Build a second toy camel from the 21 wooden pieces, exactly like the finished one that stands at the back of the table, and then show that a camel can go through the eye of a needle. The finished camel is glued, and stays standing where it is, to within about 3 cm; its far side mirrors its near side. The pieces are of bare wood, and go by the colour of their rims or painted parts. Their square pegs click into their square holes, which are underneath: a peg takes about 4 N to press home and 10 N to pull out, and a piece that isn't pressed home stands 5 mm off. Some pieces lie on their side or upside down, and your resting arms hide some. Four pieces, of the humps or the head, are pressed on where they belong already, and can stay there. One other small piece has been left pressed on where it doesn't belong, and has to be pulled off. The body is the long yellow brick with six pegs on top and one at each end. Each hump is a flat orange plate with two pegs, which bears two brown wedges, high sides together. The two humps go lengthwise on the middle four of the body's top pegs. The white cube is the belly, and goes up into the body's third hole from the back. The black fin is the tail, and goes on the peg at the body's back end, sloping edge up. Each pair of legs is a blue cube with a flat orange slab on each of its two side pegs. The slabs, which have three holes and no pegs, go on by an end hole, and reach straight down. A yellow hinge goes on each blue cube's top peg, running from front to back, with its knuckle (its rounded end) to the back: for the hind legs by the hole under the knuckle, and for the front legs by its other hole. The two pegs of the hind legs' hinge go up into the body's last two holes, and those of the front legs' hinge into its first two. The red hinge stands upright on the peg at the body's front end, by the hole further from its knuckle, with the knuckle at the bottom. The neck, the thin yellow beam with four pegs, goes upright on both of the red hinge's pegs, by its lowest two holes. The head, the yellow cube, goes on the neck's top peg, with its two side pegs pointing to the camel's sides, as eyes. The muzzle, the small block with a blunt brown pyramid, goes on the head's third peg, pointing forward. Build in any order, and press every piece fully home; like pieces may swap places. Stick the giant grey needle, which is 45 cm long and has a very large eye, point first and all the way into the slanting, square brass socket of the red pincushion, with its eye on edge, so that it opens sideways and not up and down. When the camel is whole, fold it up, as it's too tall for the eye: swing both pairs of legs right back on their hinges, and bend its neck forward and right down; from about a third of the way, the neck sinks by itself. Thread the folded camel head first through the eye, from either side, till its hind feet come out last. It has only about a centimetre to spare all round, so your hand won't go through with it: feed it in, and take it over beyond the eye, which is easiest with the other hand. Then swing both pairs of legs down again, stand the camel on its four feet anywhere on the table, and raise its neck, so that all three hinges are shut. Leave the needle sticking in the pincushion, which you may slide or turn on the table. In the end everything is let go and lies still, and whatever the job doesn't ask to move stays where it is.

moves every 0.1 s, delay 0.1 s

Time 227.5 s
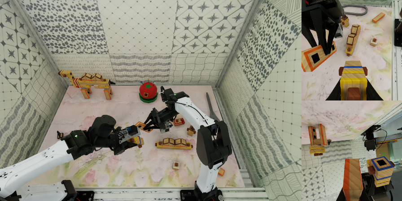C551 R489662347415544470527488404015 L482659328573564525525509404031

R495509518492500502490 L516465508504502493490
R497510510490500504490 L510475512503501494490
R498506505490500505490 L506482516502501496490
R498504505492500505490 L507482517502501495490
R501506501494501503490 L506483517504501495490
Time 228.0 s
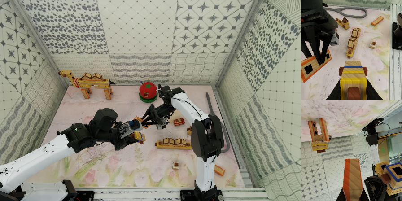C551 R486662351413537466529482406015 L483656331571566522525505403031

R503508496495501502490 L506484512505502494490
R505509494495501501490 L506484512505502494490
R506508492496501500490 L507484513505502494490
R505503495 L509483512506502493490
R505502494 L510481511507502493490
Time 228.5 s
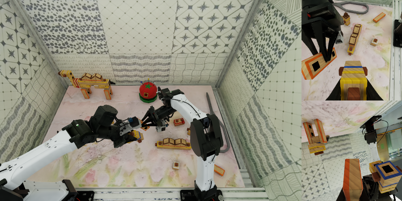C551 R486664349413534465529478407015 L481658332570569520525503403031

R505502493 L511479510507502492490
R505504493 L511479510507502492490
R504503496 L511479511507501492490
R503503499 L511479511508501492490
R503504499 L511479511508501492490
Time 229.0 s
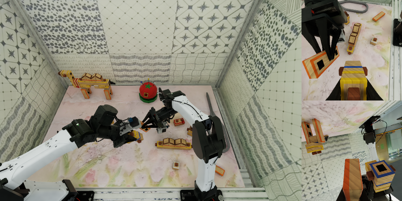C551 R487664348413534465529479407015 L481658332570569519525502403031

R503504499 L512478511508501492490
R503504499 L512479511508501492490
R503503499 L512479511508501492490
R503503499 L511479511508501492490
R503503499 L511479511508501492490
R502502500 L511479511508501492490
R502502500 L512479511508501492490
R502502500 L511479511508501492490
R502502500 L511480511507501492490
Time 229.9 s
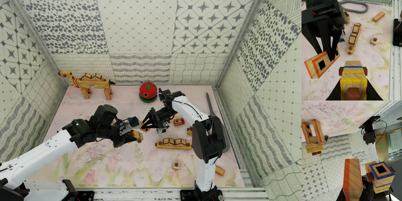C551 R487664347413534465529479407015 L481657332570569520524503403031

R502502500 L511481510507501492490
R502502499 L511481510507501492490
R503502499 L511481510507501492490
R503502499 L511481510507501492490
R502501500 L511481510507501492490
R502501500 L511481511507501492490
R502501500 L511481511507501492490
R502501500 L510482510507500493490
R502501500 L509484509506500494490
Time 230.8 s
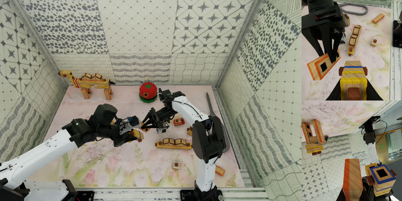C551 R487664347413534465529479407015 L482656332571568520524503403031

R502501500 L509485508506500494490
R502501500 L509485508506500494490
R502501500 L508486508506500494490
R502501500 L508486508506500494490
L508486508506500494490
L508486508506500495490
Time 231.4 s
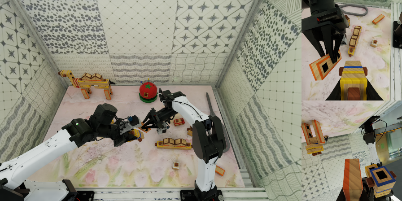C551 R487665347413534465529478407015 L482656333571567520524504403031

L508486508506500495490
L507487507505500495490
L507488506505500495490
L507489506505500496490
L506489506504500496490
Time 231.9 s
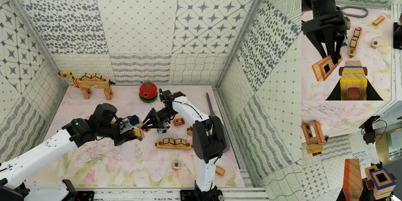C551 R487665347413534465528478407015 L482655333572566521524504403031

L506490506504500496490
L506490506504500496490
R500503497499500501490 L506490506504500496490
R499505495 L506490506504500496490
R499506494498499502490 L506490506504500496490
R497505495 L505491505504500496490
R497504494499499502490 L504493504503500497490
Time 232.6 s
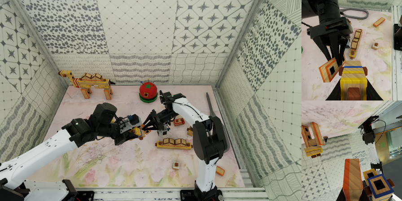C551 R488666346412532465528475407015 L483654334574564522524506403031

R497505495 L502496502
R497503495 L501498501
R496501496500499502490
R496501497
R497500498
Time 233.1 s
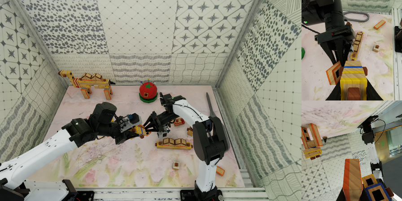C551 R488668344412530465528475407015 L484653335574563523524507403031

R497500499
R497501498
R497501498
R498501498
R498500498
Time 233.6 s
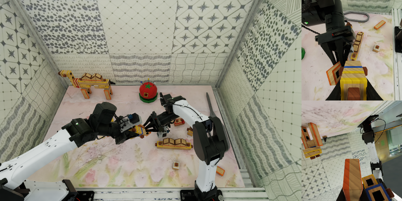C551 R488668345411530465528475407015 L484653335575562523524507403031

R498500498
R497500498
R497500498
R497500498
R498500498
R498500498
R498500498
R497500498
R497500498
R498500498
R498500498
R498500498
R498500498
R498500498
R498500498
R498500498
R498500498
R498500499
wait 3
R501497503502500499490
R503492504504500497490
R504490505505500496490
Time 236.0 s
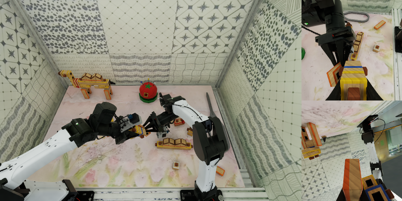C551 R487667344412530464529475408015 L484653335575562523524507403031

R505491506505500496490
R505495504505500496490
R504499503504499496490
R504501502503499497490
R504501503503500497490
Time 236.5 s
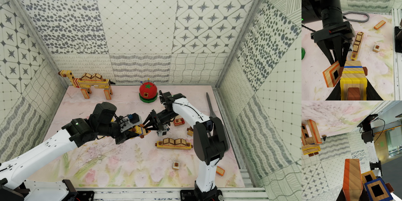C551 R487664345412532464529477407015 L484653335575562523524507403031

R503503503503500497490
R503503503503500497490
R503503504503500497490
R503503504503500497490
R503503504503500497490
R503503504503500497490
R503503504503500497490
R503503504503500497490
R502502503
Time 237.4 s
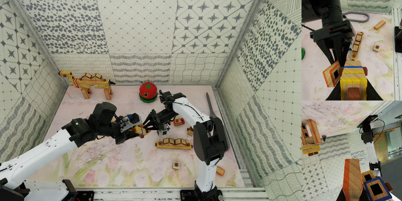C551 R487664345413533464530478407015 L484653335575562523524507403031

R502503502
R501502501
R501502501
R501501502
R501501502
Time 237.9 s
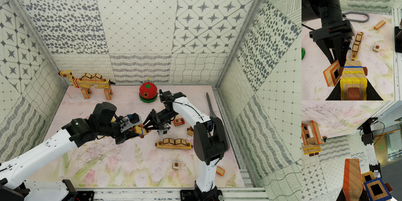C551 R488664345413535464530479407015 L484653335575562523524507403031

R500501502
R500502502
R500502502
R500502502
R500502502
R500502501
R500502501
R502503500499501500490
R504503499499502500490
R505503497
R505503494
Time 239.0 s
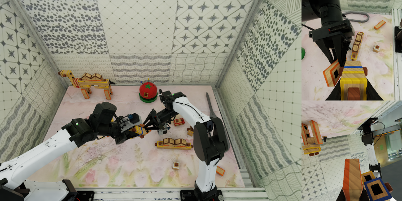C551 R488665345413535464530479407015 L484653335575562523524507403031

R505500493 L499499502501499500490
R504498492499501500490 L499498505502498501490
R503496494 L498500506502498501490
R502496494497501500490 L497502507502497502490
R501490494497501502490 L493510507500496505490
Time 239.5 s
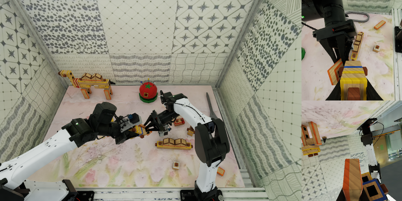C551 R489665343413535465529479407015 L484653335575562524524507403031

R501484493496501504490 L490517506498495508490
R500481493496501505490 L487523505496494510490
R500478493496501507490 L485529503494494512490
R499478494502501509490 L486527504495494511490
R499478495508502510490 L487525504495495510490
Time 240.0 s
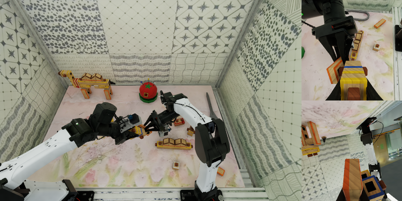C551 R489664343413535465529478407015 L484653335574563523524507403031

R499479495512502511490 L487525505495494510490
R499478495514502512490 L486525506496494510490
R498481496514501511490 L487521508497493509490
R498484496514501510490 L489518510499493508490
R498488496512501508490 L490512512501493506490
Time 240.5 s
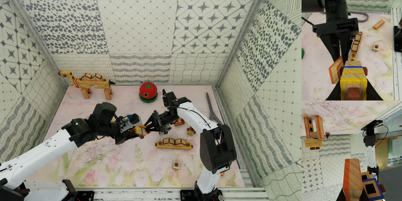C551 R489663343411536473527496404015 L484653334575562523524507403031

R499493495509501506490 L492506515503493504490
R499496493505500504490 L493500519505492503490
R500499491501500502490 L494495522507491501490
R501501490 L494492524508491500490
R501501487497499501490 L493491528509489501490
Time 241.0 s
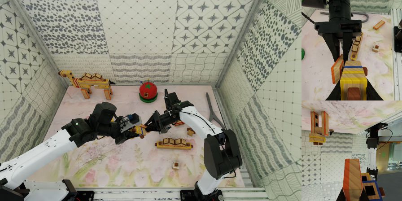C551 R489663343409536478525504403015 L484652334575562523524507403031

R501501486496498501490 L492490531510488501490
R501500485495498501490 L491489533511487501490
R500500483495497501490 L490488536512486501490
R501500481494497501490 L489486538513485501490
R501500480493497501490 L488486540514484501490
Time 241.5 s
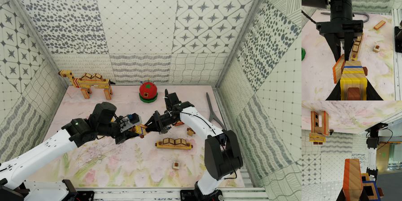C551 R489663343409536478525504403015 L484652335575562524524508403031

R501500479493497501490 L488485541514484501490
R501500479493497501490 L488485541514484501490
R501500479493497501490 L488485541514484501490
R500500479493497501490 L488485541514484501490
R500500479493497501490 L488485541514484501490
R500500479493497501490 L488485541514484501490
R500500479493497501490 L488485541514484501490
R500500479493497501490 L488485541514484501490
R500500479493497501490 L488485541514484501490
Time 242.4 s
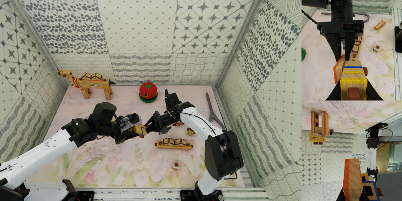C551 R489663343409536478525504403015 L484652335575562524524508403031

R500500478493496501490 L487484545515482501490
R500500476492496501490 L486483548516481501490
R500500475491495501490 L486482549517481501490
R500500474490495501490 L485481552518480501490
R500500473490495501490 L485480555519479501490
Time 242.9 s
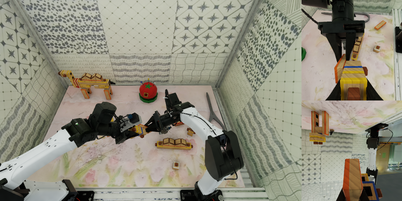C551 R489663343409536479525506403015 L484652335575562524525507403031

R499501471490495501490 L484479557520478500490
R499501471489495501490 L484479558520477500490
R499501471489495501490 L484479558520477500490
R499501471489495500490 L484479558520478501490
R500501471489495500490 L484479558520478501490
R499501471489495500490 L484479558520478501490
R499501471489495501490 L484479558520478501490
R499501471489495501490 L484479558520478501490
R499501471489495500490 L484479558520478501490
R500501471489495500490 L484479558520478501490
R500500477492496500490 L486482547516481500490
R500500484495497500490 L489484536512485500490
R501500487497498500490 L489487531509487500490
R501500490498499500490 L490490525507488500490
R501500490498499500520 L490490525507488501490
R501501490498499500520 L489490526507488501490
R504500492498499499517 L489490525507488501490
R507499495 L492490520506491500490
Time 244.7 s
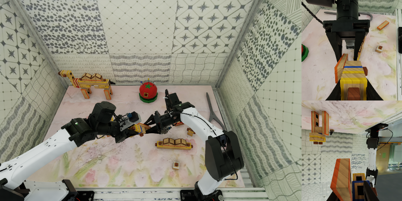C551 R490663343409536479525506403034 L483652337574562527527508404031

R513496497 L492490520506491500490
R517494499 L492490520506491500490
R527496499498502498500 L492492520506490501490
R535501497498504496500 L491493519506490501490
R541508490498507493505 L492493518505491501490
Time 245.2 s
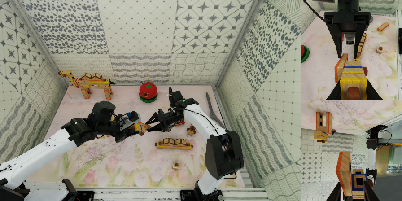C551 R497661345410538481523507403034 L483652338573561529529510405031

R544511485501510490505 L493493516505492501490
R539511483503509489500 L497492509503495500490
R538514482503510488505 L498492507503496499490
R538519484502510487505 L499492506502497499490
R536522484500510487500 L499492506502497499490
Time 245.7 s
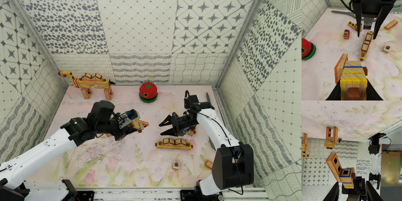C551 R513663340413549495509507401043 L481652341571562533533513406031

R537522484500510486505 L499492506502497499490
R538522484500511485505 L499492506502497499490
R536522484499510486500 L499492506502497499490
R537522482498510486500 L499492506502497499490
R538523481498510485500 L500492505502498499490
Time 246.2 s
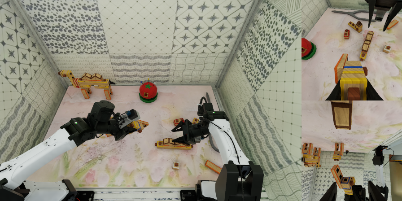C551 R527669335422562509495508400048 L481652341571562534534513407031

R535523481497509486500 L500492504
R535523480496509486509 L501495503
R537524480495510486509 L500497502
R535523481495509487500 L500498501
R535523479495509486500 L501498501
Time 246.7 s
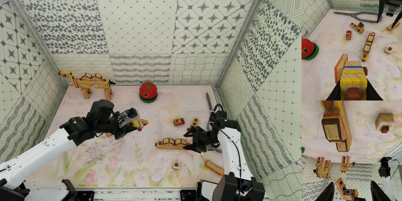C551 R542675330436574519479507402056 L481650342571561536535514407031

R536524478495509486500 L501498501
R533523479495509487500 L501498501
R534524479494509487500 L501498501
R536524478492509486500 L501498501
R534523480492508488500 L501498501
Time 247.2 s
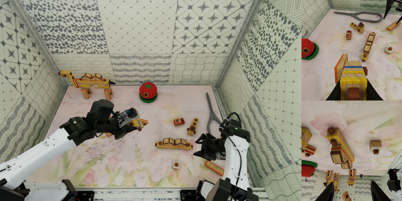C551 R555681324451584525465507407056 L481650342571561536535514407031

R534524479491508488500 L501498501
R535525477490508488500
R532524479490508490500
R534525480489508490500
R536526481489508489500
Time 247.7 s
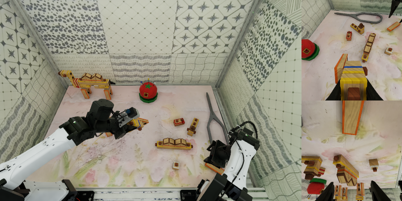C551 R568687318466591522453503412056 L481649342571561536535514407031

R529523484491506491500
R526523485492505491500
R523522487493504492500
R523523487493505493500
R517523490494503495500
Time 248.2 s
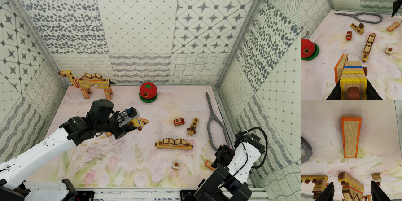C551 R578693314475595517445501417056 L481649342571561536535514407031

R511523493495502496500
R506521495497501497500
R505519496497501497500
R505515496498501498500
R503515497498501498500
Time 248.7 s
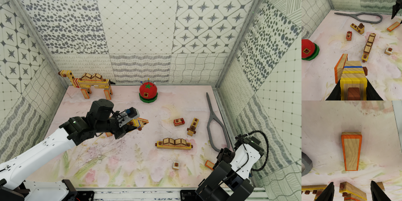C551 R580698313478596515444501417056 L481650342571561536535514407031

R502516496
R501517496497501499500
R501514496497501500500
R501511496
R500509496
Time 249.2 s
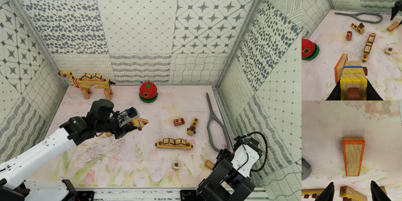C551 R581701313478596515444501417056 L481650342571561536535514407031

R499508496
R499508495
R499508495
R499508495497501500500
R498508495
R499508495497501500500
R499508495497501500500
R499508494497501500500
R498508494497501500500
R498508494497501500500
R498508495497501500500
R499508495
R499507495
R499507495497501500500
R499507495497501500500
R499507495497501500500
R499507495497501500500
R499507495497501500500
R499507495497501500500
R499507495
R500505497
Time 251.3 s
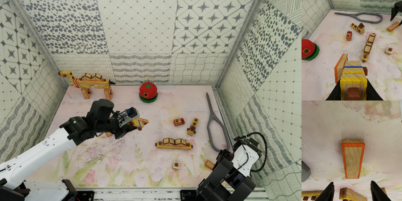C551 R581702312479597514444500417056 L481650342571561536535514407031

R500502499
hold
hold
hold
R499507501
R498511503
